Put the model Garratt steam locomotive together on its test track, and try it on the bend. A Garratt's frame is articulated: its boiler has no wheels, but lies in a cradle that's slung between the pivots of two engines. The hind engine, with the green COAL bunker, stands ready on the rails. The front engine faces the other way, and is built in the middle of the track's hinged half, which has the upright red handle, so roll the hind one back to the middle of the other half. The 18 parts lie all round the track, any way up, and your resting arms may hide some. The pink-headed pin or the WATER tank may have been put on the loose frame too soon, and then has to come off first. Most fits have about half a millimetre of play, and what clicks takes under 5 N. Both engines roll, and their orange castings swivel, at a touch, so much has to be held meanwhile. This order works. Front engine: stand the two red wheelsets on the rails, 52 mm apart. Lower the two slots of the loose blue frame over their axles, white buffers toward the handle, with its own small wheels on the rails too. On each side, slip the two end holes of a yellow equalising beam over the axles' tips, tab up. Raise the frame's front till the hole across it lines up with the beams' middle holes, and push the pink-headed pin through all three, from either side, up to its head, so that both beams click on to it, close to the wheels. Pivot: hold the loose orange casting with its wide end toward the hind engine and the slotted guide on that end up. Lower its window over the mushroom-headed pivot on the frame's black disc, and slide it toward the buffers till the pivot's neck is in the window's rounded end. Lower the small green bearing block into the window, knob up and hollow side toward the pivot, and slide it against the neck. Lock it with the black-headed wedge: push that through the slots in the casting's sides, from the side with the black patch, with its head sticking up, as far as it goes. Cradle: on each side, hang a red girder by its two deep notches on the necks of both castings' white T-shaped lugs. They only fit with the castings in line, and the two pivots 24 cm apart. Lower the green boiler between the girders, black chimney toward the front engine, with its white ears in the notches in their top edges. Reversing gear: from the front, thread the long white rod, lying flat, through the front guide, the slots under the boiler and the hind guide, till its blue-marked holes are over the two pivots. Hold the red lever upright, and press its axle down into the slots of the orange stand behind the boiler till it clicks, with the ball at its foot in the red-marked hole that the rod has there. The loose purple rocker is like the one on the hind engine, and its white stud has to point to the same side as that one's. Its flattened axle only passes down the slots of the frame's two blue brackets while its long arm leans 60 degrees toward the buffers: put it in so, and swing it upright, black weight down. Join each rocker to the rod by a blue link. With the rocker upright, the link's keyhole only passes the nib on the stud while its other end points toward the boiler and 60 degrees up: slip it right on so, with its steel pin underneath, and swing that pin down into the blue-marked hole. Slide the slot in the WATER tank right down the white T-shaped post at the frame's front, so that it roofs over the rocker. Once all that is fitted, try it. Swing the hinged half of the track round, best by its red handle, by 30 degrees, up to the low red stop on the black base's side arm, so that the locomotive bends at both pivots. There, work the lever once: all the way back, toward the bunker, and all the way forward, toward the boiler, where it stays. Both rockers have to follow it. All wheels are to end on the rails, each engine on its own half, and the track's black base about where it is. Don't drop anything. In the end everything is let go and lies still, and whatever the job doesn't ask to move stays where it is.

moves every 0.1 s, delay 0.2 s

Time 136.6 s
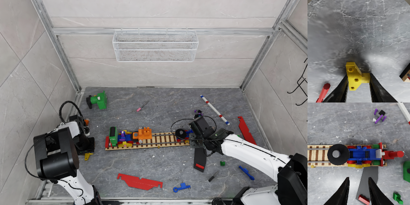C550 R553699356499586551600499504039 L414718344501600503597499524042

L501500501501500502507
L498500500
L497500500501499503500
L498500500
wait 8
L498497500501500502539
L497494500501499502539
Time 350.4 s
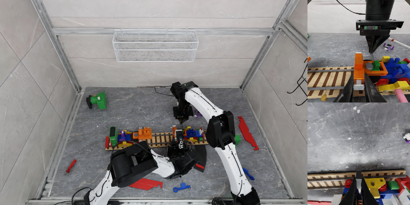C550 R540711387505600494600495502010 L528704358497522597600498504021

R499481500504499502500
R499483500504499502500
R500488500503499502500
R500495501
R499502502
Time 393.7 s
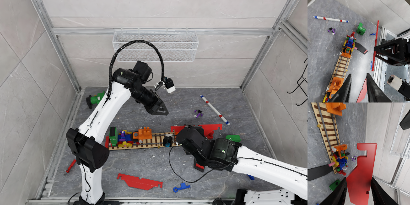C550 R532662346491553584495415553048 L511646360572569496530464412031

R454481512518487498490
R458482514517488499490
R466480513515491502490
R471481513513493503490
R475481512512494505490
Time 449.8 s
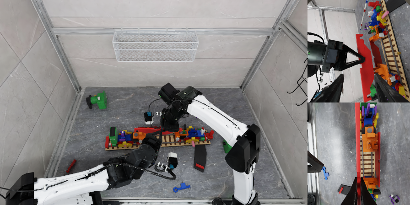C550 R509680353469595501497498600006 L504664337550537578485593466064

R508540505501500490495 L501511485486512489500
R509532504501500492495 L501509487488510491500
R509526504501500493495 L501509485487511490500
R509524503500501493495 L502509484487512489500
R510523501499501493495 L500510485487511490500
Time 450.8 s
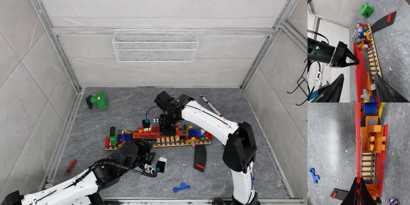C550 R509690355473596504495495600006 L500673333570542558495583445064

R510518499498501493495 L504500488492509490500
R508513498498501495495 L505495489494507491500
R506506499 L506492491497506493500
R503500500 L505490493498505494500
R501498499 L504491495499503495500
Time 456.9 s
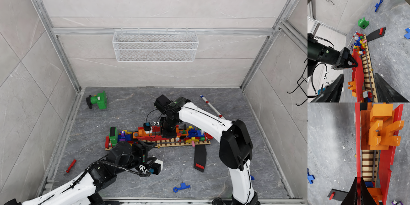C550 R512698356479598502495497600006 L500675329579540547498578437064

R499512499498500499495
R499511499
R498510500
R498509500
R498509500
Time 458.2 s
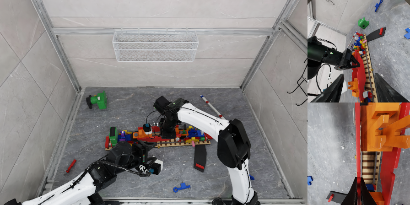C550 R511701356480598500495498600006 L500675329579540547498578437064

R499500498
R498500498
R498500498
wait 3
R498502501500500502495
R496504502500499505495
R496504502500499505495
R497504502500499505495
R499504502501499503495
R502505501501499503495
R503504501
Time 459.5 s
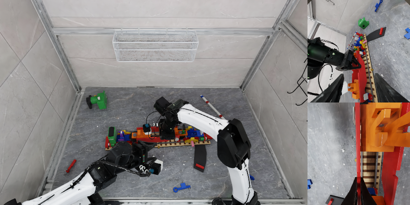C550 R510704356476597499495500600006 L500675329579540547498578437064

R504503501
R505501500
R500500500500500500495
hold
hold
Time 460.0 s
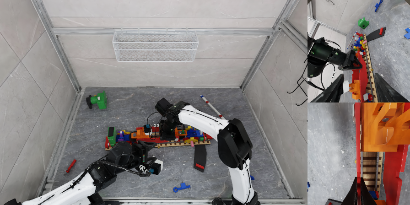C550 R509705356473596499495500600006 L500675329579540547498578437064

hold
R500500500500500500516
R501500500500500500516
R501500501500500500513
hold
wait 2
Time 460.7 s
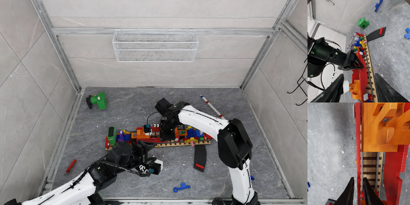C550 R510705356473596498495500600020 L500675330579540547499578437064

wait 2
R501496501 L498493503499499500500
R502493501 L495485506499497499500
R503488502 L490473512497494498500
R504484503 L487459516496492495500
R503482504 L488457515495492494500
R503479503 L485463515492491494500
R503476502 L482471516490490494500
R502474502502499502500 L482476516489490494500
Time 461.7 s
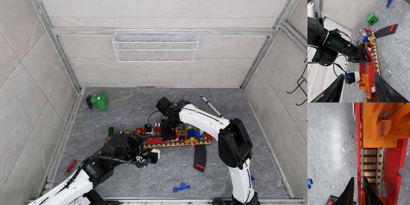C550 R511703356475597497496502600020 L495664336574538555509576436064

R502474502503499502500 L481478519488488493500
R503475501503499502500 L480480521487487492500
R502477501503499502500 L483484518489489493500
R502476502503499502500 L483485518490489492500
R501475503504500503500 L484486518490490492500
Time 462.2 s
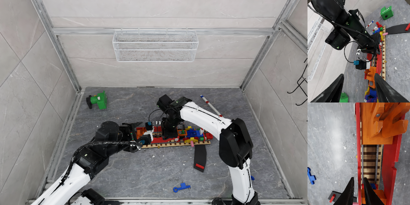C550 R513700356476597496496503600020 L485656346565539565527568432064

R500477502504500503500 L479485524489487491500
R500480501504500503500 L476484528489485490500
R499480502504499503500 L483486519491489491500
R499480502504499503500 L483489520491488490500
R499480502504499503500 L481491522490487490500
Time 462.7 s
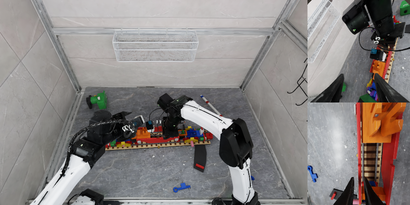C550 R513699356476597495496504600020 L474654356554542573546558433064

R499481503504499503500 L484491519492489491500
R499483503504500503500 L483492522492488491500
R499486502504500503500 L481493524491486490500
R499493501 L484493521493488492500
L481495523492487491500
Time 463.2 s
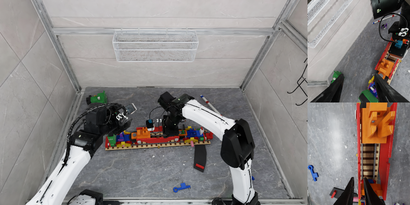C550 R513694356474596498495501600020 L466654364545545577562546437064

R500505501 L478497525492485491500
R500506500 L480495523493486492500
R500506501 L479499524493485492500
R500506500 L478501526492484492500
R500506500 L479499523494486493500
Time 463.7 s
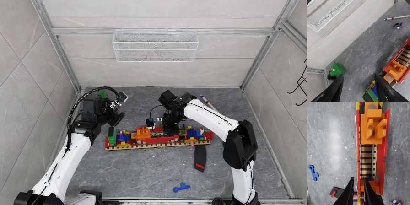C550 R513692357472596500495499600020 L459657373536550579576534444064

R501506499 L477503525493485493500
R501504499 L476505526493484492500
R501504499 L479502524494486493500
R500503499 L478506526493485493500
R500503499 L477507527493484492500
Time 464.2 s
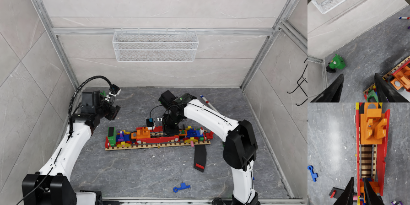C550 R513693357472596500495499600020 L449662383524556579588523457064

R500503500 L479506525494485493500
R500502500 L477511525493484493500
L477513525493483493500
L478510525494485493500
L476514525493484493500
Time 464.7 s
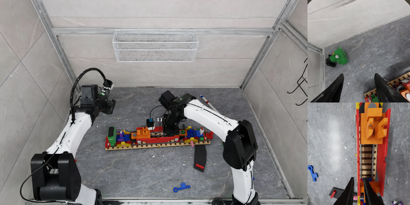C550 R513693357472596500495499600020 L441668391515561578595512472064

L476516526493484493500
L475521527492483493500
L475525526492483493500
L476526524492483493500
L477527522493484494500
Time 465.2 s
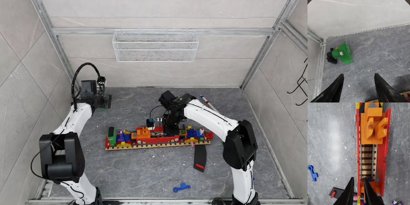C550 R513694357473596499495499600020 L432677401505568573599503490064

L479528522493485494500
L479529521493486494500
L485519516495489496500
L488518512496491497500
L491517509497492497500
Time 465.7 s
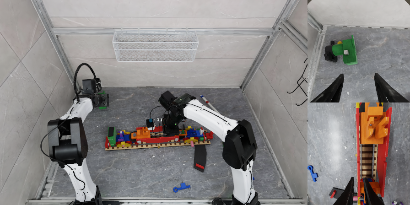C550 R513694357473596499495499600020 L425690409499574567600495507064

L491518511497493498500
L490518511498493498500
L490514511499494499500
L492506511500495499500
L493503511501496499500
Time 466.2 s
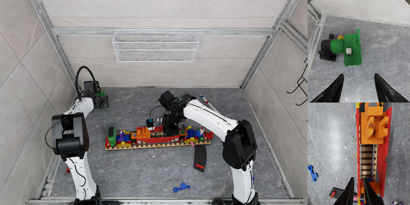C550 R513694357473596499495499600020 L423699411497578563599493514064

L494502510501497500500
L495505509501497500500
L495506509500497500500
L495507509500497500500
L495505508500497500500
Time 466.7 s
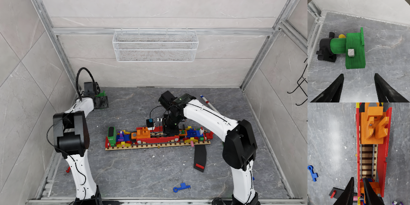C550 R513694357473596499495499600020 L422701412496578563598492517064

L495501507
L496498507
L496497507
L496497506
L497499504
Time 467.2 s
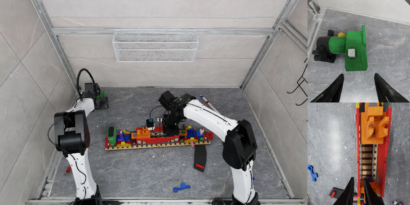C550 R513694357473596499495499600020 L421703413495578562598492518064

L498501501
hold
hold
hold
hold
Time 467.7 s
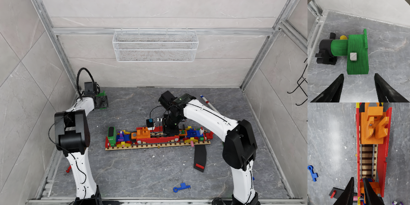C550 R513694357473596499495499600020 L420703414494578563598492519064

hold
L500501502
L499503504501499500500
L497509508
L497514510
L497512510
L499509509
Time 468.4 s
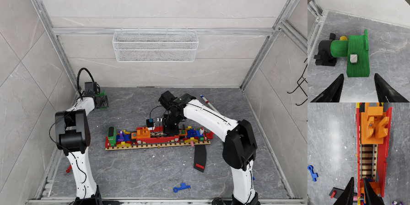C550 R513694356473596499495499600020 L420705416494578563598492520064

L500505509
L501503510
L501502508
L502503506501501500500
L502504507
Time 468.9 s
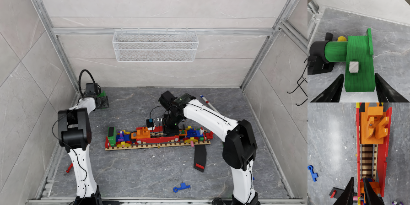C550 R513694356473596499495499600020 L419709418493578562598492520064

L503505507
L503505505
L503504503500501500500
L503502503
L503500503
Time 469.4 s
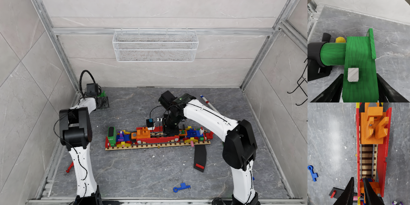C550 R513694357473596499495499600020 L419711420493578562598492520064

L503500502
L504500501
L503500501
L503500501
L502500501
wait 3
L500501500499500500475
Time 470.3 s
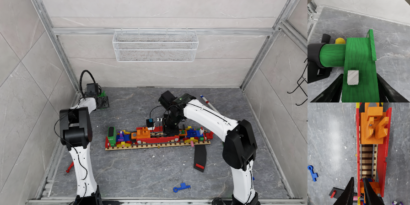C550 R513694357473596499495499600020 L419711420493578563598492520064

L499501499499500500475
L499501499499500500486
L499501499499500500495
L500501499499500500495
L500501499499500500495
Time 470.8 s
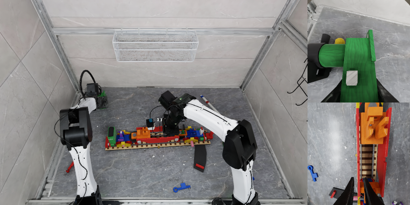C550 R513694357473596499495499600020 L419711421493578563598492520044

R499498503499502500500 L500501499499500500489
R499496506498504500500
R498494510496507501500
R499495511494510501500
R501498507494509501500
R502498504493510501500
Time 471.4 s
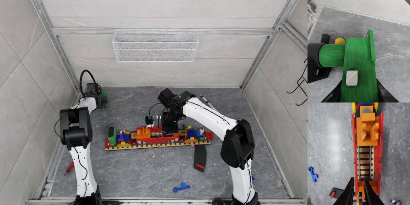C550 R511691360472596500500500600020 L419711421494578562598492520044

R501498501492510501500
R500496504492511502500
R500498503493509502500
R502498502492510502500
R502498501491511502500
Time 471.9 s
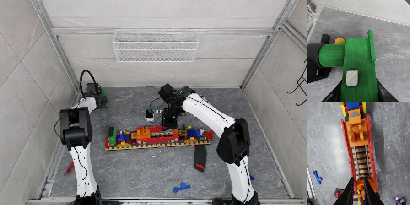C550 R511689363471596499512505599020 L419711421494578562598492520044

R501498501492510503500
R501499501492509502500
R501500499494506502500
R499501499496504502500
R500502497496502501500
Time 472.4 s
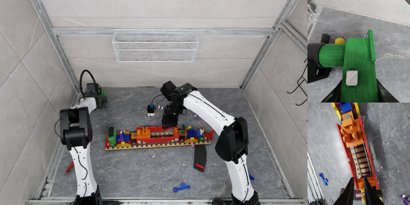C550 R512688365469595497523511597020 L419711421494578562598492520044

R500502497497501501500
R500502497497501501500
R499502498
R499502499
R500502499
